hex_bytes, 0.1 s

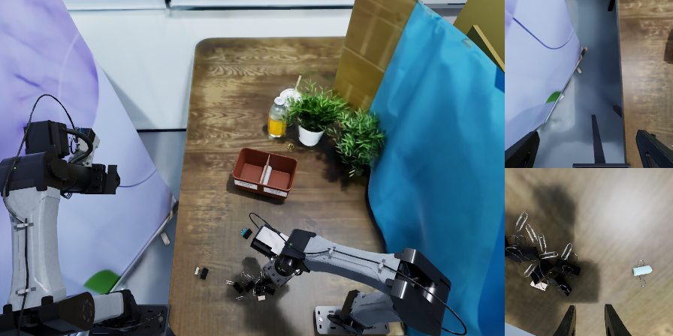R 91 900 229, -7 100 4, 79 3 61, 28. L -371 653 385, 0 89 46, 100 0 0, 92. Camera 965, 1 84 55, 100 -1 0

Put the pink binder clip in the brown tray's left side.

7937458478277FB95AB44800800800800800800000
